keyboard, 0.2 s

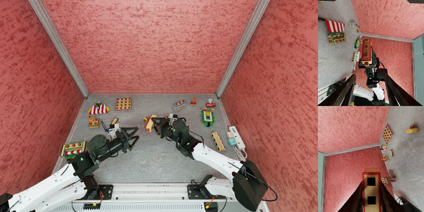R -22 643 419, -75 17 64, 3 98 -21, 31. L -102 611 327, 76 15 64, 4 -98 18, 63. Camera 893, 1 77 63, 100 -1 0

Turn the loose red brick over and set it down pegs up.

R> x13 L> d4 f3 w4
